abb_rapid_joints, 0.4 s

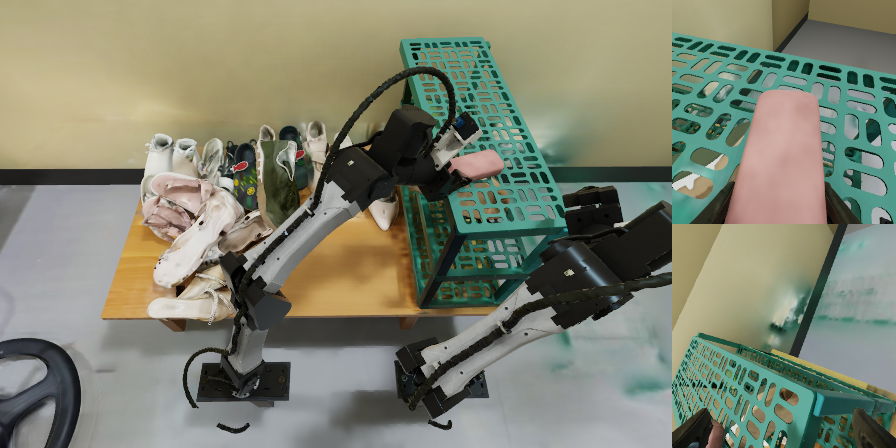R joints -64 60 104 -74 -27 34, 162 -391 461, 74 -50 -45, -65 -36 -67, 93. L joints -51 111 131 -47 16 7, 300 -212 415, 33 -84 -43, -93 -37 1, 53. Camera -149 26 953, 53 -1 -85, -1 -100 1
T_ROB_R: MoveAbsJ [-63.8,59.6,103.8,-74.1,-26.8,33.9], vmax, fine, tool0;
T_ROB_R: g_MoveTo 93.2;
T_ROB_L: MoveAbsJ [-50.6,110.8,131.2,-47.0,16.4,7.3], vmax, fine, tool0;
T_ROB_L: g_MoveTo 53.1;

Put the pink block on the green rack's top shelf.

T_ROB_L: MoveAbsJ [-51.0,112.1,131.4,-45.8,16.9,7.6], vmax, fine, tool0;
T_ROB_L: g_MoveTo 13.4;
